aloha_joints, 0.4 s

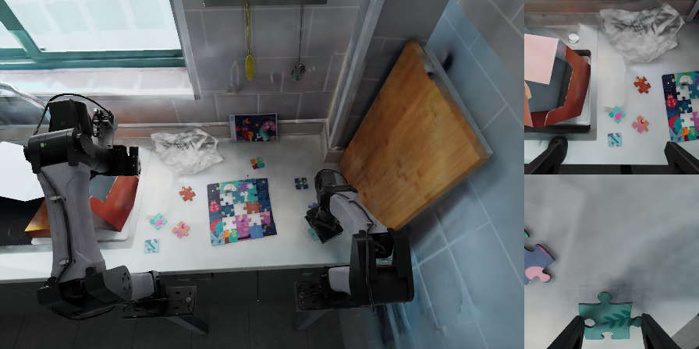R joints 2 73 38 -53 1 67, 182 -238 34, 2 0 -100, -90 -43 -2, 52. L joints 13 76 99 -84 6 12, 272 301 313, 49 2 -87, 1 -100 -2, 92. Camera -163 -34 919, 54 -3 -84, -4 -100 1
[0.232, 1.322, 1.726, -1.464, 0.108, 0.209, 1.00, 0.033, 1.278, 0.661, -0.926, 0.010, 1.163, 0.56]

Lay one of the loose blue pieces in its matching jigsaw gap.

[0.232, 1.322, 1.726, -1.464, 0.108, 0.209, 1.00, 0.348, 1.319, 0.924, -1.173, 0.007, 0.893, 0.51]
